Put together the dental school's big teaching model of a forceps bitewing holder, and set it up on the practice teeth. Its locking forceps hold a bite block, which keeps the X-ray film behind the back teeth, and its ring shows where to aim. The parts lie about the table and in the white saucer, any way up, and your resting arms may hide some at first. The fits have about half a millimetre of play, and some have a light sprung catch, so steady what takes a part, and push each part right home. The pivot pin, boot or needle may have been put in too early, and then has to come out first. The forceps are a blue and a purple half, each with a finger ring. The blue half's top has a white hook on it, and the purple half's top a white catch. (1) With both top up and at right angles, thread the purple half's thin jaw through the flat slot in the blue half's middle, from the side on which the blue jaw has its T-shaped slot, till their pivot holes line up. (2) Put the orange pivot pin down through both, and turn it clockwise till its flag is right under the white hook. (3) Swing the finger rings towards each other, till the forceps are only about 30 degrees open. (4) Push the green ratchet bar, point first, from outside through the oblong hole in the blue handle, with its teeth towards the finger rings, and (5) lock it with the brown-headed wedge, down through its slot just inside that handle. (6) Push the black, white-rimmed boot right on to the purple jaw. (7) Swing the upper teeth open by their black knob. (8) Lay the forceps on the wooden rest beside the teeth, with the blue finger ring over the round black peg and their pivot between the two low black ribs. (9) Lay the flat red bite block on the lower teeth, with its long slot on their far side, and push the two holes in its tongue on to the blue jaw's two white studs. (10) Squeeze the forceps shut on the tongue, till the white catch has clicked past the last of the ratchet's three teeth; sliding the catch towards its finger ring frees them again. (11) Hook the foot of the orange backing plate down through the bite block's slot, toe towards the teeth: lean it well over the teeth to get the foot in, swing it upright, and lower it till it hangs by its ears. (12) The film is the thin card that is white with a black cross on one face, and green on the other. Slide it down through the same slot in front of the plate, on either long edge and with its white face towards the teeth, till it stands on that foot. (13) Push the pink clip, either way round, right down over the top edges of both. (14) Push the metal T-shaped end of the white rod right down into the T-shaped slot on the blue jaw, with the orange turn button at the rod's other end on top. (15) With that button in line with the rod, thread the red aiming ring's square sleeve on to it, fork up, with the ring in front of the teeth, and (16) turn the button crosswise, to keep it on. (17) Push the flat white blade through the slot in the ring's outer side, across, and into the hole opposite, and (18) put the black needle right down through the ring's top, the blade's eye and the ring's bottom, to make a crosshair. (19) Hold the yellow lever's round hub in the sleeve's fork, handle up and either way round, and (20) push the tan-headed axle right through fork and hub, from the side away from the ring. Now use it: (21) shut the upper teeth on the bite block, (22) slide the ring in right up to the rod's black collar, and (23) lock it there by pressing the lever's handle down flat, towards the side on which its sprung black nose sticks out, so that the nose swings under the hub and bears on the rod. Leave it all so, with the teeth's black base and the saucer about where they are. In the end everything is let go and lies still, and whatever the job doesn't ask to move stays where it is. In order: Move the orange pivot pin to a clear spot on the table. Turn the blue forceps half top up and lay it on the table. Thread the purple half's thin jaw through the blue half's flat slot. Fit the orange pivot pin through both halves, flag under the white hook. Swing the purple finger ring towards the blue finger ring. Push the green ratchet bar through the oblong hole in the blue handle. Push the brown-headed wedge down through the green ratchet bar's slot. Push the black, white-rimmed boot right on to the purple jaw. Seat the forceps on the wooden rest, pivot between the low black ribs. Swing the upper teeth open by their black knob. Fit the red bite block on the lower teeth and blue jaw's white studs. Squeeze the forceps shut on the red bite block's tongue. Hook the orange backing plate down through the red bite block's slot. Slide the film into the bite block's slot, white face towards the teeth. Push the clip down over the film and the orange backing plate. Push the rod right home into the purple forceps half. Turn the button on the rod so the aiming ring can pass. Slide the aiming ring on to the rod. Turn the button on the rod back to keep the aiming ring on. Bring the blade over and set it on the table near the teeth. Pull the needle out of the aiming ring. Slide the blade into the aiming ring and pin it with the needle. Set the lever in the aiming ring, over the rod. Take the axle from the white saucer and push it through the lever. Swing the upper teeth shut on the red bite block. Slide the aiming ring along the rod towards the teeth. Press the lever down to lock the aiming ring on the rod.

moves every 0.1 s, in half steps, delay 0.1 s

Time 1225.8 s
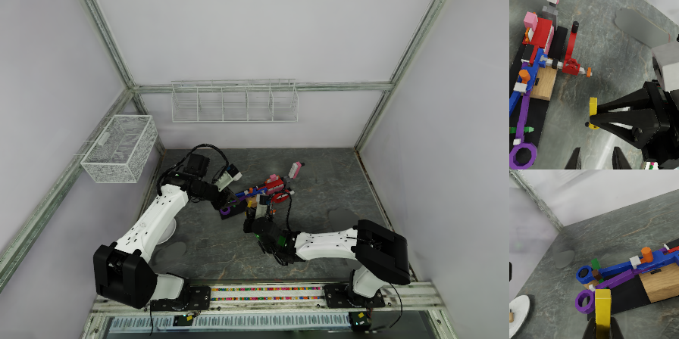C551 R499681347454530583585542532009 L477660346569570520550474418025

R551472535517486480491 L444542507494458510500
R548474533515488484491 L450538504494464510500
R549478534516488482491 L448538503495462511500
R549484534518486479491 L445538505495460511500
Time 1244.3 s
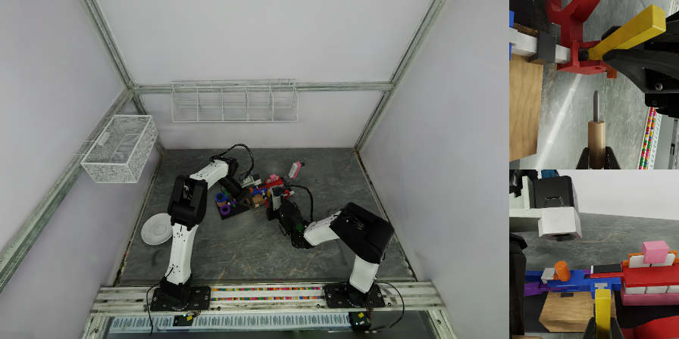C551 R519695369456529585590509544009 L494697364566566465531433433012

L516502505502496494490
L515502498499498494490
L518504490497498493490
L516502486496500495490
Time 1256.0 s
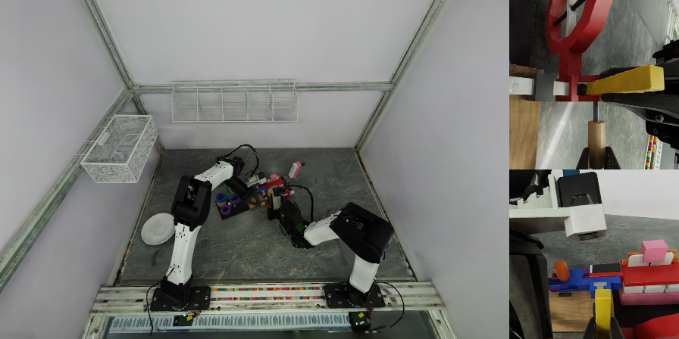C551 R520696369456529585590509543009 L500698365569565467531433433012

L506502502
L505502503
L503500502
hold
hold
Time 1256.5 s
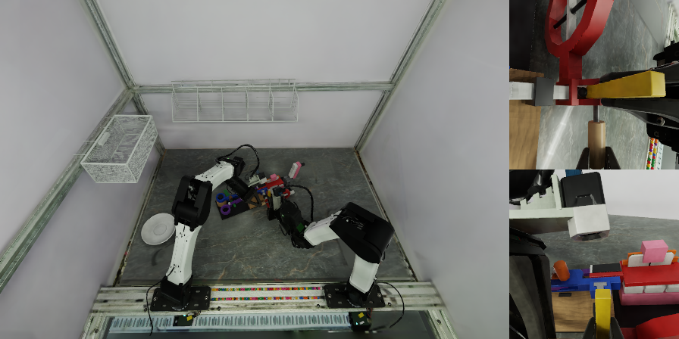C551 R520696369456529585590509543009 L501699366569565467531433432012

hold
L506500502
L511500505497500501490
L516500508497498501490
L513500506
L508500503
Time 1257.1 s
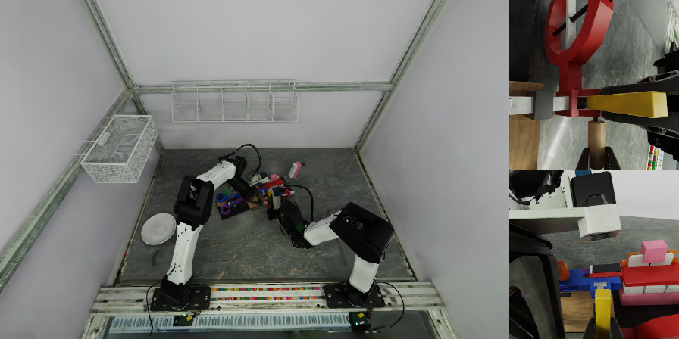C551 R520695369456529585590509543009 L503699367569565467531433432012

L508500503
L508500503
L504500500
hold
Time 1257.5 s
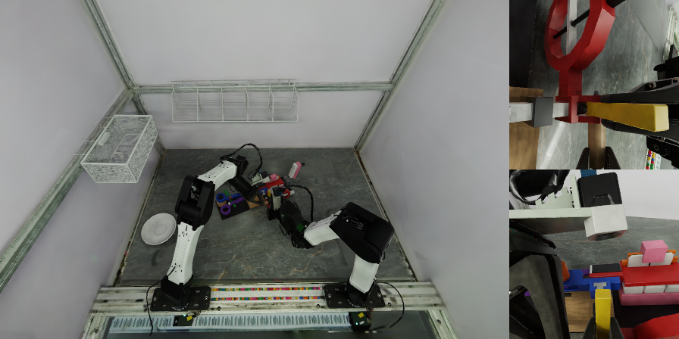C551 R520695369456529585590509543009 L504699367569565467532433433012

hold
L503500499500502500514
L503500499500502500510
L503502499501502498508
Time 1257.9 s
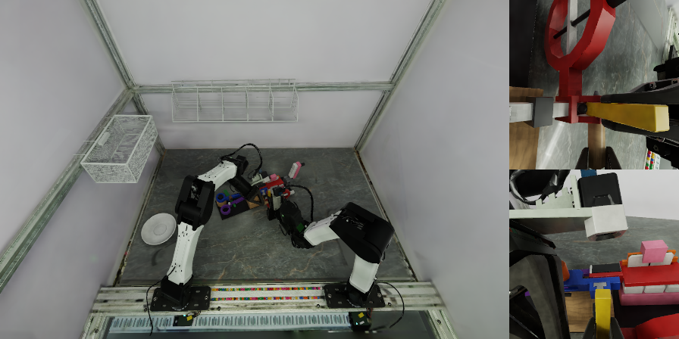C551 R520695369456529585590509543009 L504698367569565468532433433022

hold
L498502496
L496502495
R500502500500498500514 L496502495
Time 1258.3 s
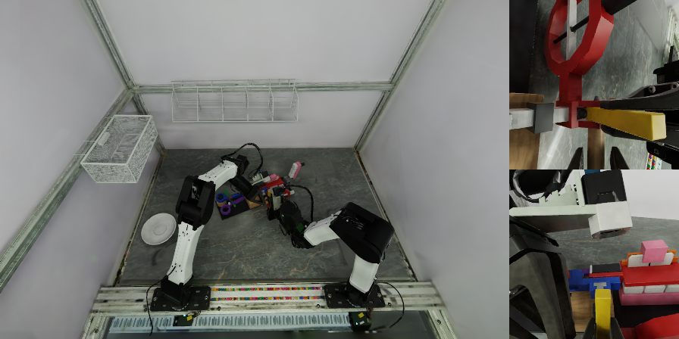C551 R520695369456529585590509543009 L505698368569565468531433433022

R500500500500500500509 L496502495
R500502500500500500507 L496502495
L498502496
L497502498
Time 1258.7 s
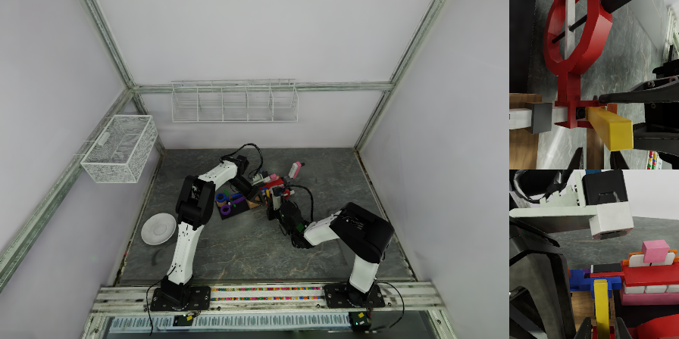C551 R520695369456529585590509543018 L504699367569564467530433432022

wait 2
L482484505
L468472513
L462462518
L470468521
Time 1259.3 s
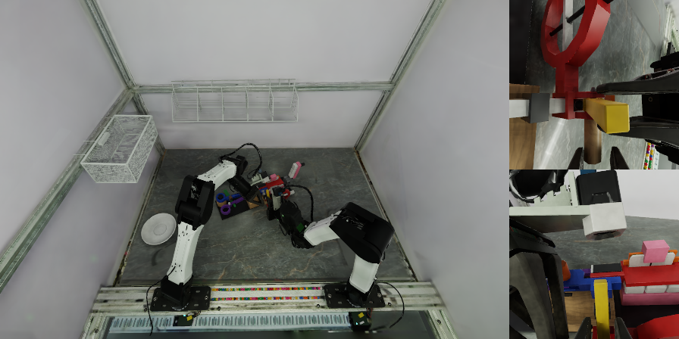C551 R520696369456529585590509543018 L502696368569564467530432433022

R506498490 L482482510
R510494480 L494494498
R513494475
R513486475 L501498503
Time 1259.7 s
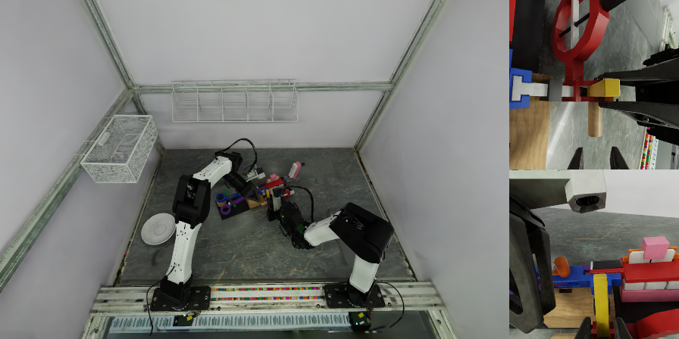C551 R520697367455530584589509544018 L499694369569564467531432433022

R514482478 L501498506
R515480481 L501498506
R515480481 L501496506
R515480481
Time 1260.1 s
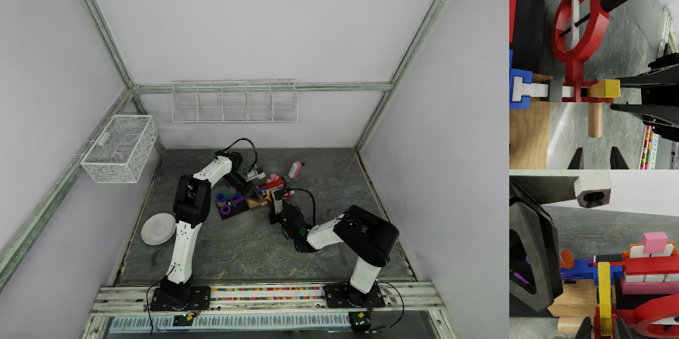C551 R521695364454529584589509545018 L499694369569564467531432433022

R512484484
R511490490
R510494495
R512496496
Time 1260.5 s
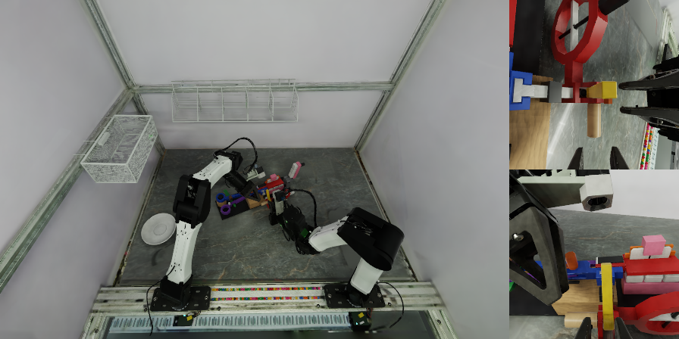C551 R521694363454528584589509545018 L499694369569564467531432433022

R512496496
R512496496
R509498497
R506498499
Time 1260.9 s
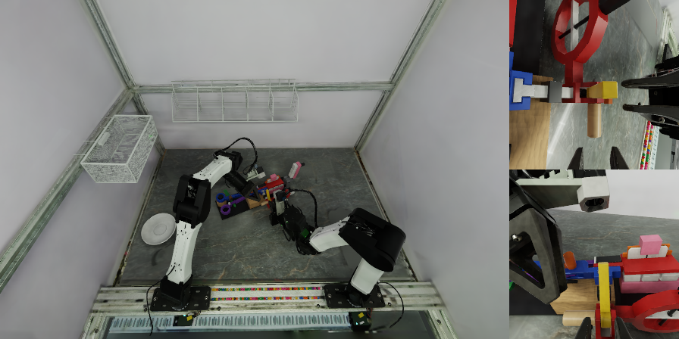C551 R522693363455528585589509544018 L499694370569564467531432433022

hold
hold
hold
hold
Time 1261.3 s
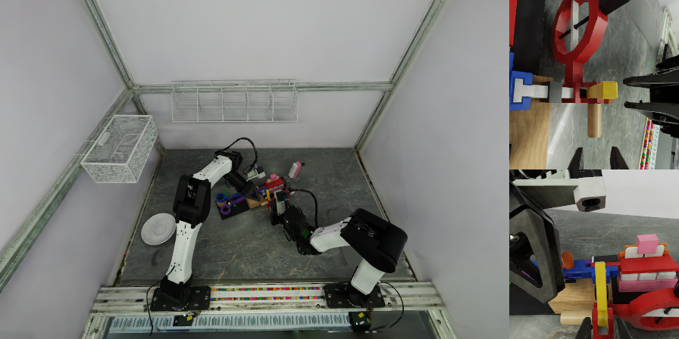C551 R523694362456529585590509544018 L499694370569564467531432433022

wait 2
R504488491498498499500 L474494514499492502500
R509478482 L448488529499484502500
R511468476497498498500 L429482540497478501500
R506480483 L438482534499482502500
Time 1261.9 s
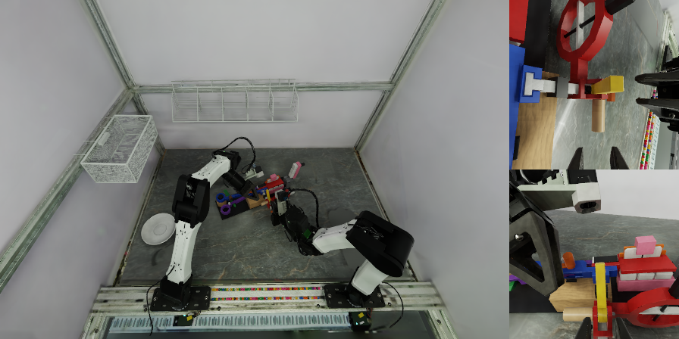C551 R524689360455528585589510544018 L494694372571564470534432435022

R511492490489498502519 L441476533500482500500
R517500496480496509519 L443472533503482499500
R518492497476492515510 L437470538503480499500
R513492499480492513500 L449472531503484499500
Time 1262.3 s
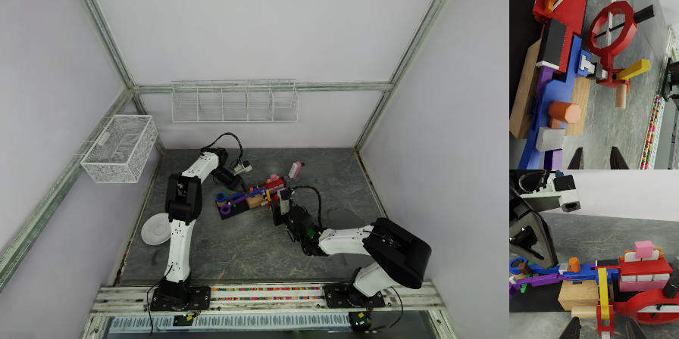C551 R526685359453530583588516545037 L484692377573564477541432439022

R507504500477490514500 L466476519503490499500
R502514501473486516500 L492484502
R504512505471486519500 L504488493
R502500508470484524500 L504490493
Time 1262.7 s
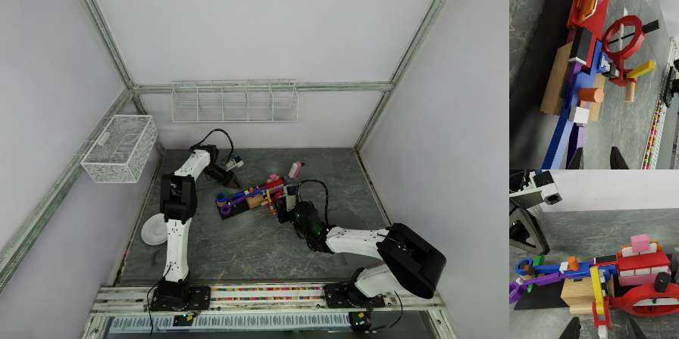C551 R529686360449535578586527544037 L479690380574564481544432441022

R507488519471484531500 L505490496
R514478533470486535500 L504490498
R520476539465486539500 L502490497
R518478535463484543500 L501490498
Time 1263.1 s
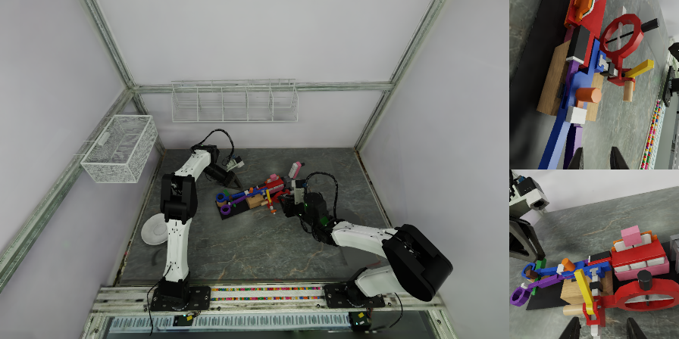C551 R535685365443538572580546539037 L479690380574564481543432441022

R514482533460482543500 L500490500
R516492531459482542500 L500490500
R514500533457480541500 L500490500
R517502532457480541500 L500492500
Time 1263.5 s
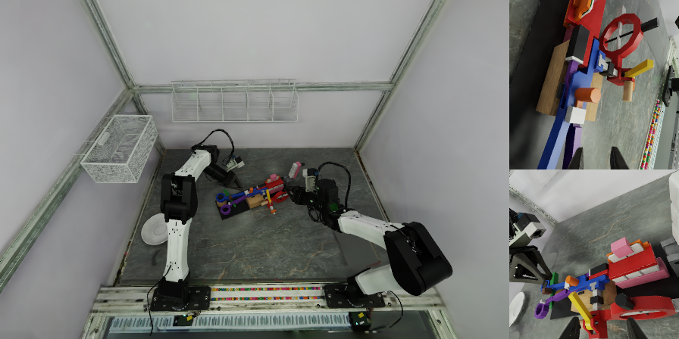C551 R541683373434537565567568530037 L479690380574564481543432441022

R519500534456480543500 L500492500
R519496534458482544500 L500494500
R521496535458482544500
R522498533458482544500
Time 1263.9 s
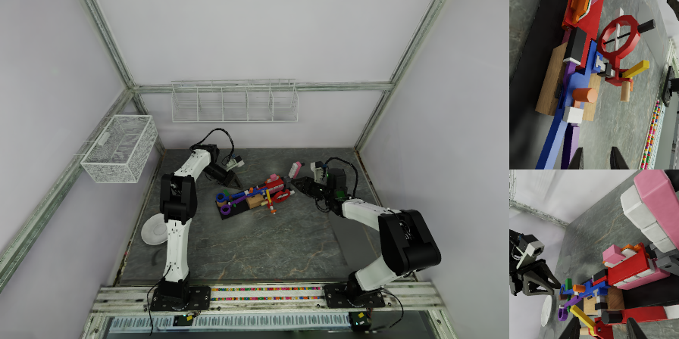C551 R547683380425534556551584517037 L479689380574564481543433440022

R523498534458482544500
R525498535458482544500
R527498536458482544500
R530498538459484542500
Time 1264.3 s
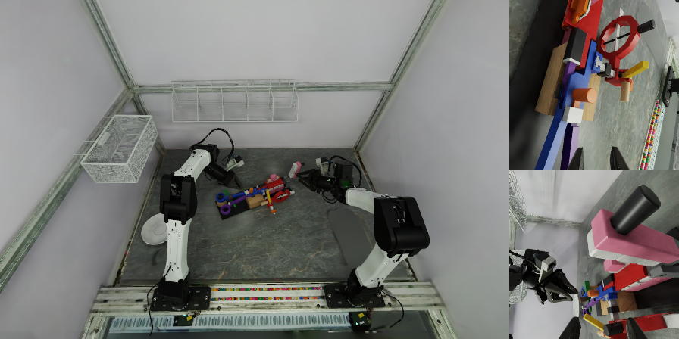C551 R552682388417528547532595500037 L479689380574564481543432440022

R532498539459484542500
R533500540461486542500
R521500523471486531500
R519504519473486530500
